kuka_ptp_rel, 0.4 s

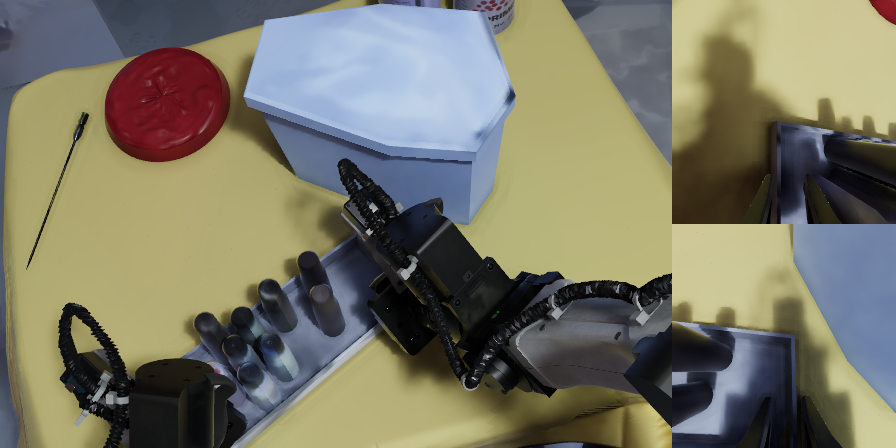R joints 35 98 37 13 3 2, 325 -13 19, 58 34 -74, 52 -85 2, 24. L joints -19 55 16 -15 -16 -53, 236 202 37, 61 10 -78, 53 -79 32, 24. Camera -7 0 860, 43 3 -90, -19 -97 -13

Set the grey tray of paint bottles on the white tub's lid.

R: PTP_REL {A1 -0.01, A2 0.53, A3 0.21, A4 0.26, A5 -0.06, A6 0.03}
R: GRIP(24.2)
L: PTP_REL {A1 0.00, A2 0.17, A3 -0.25, A4 0.39, A5 0.02, A6 0.00}
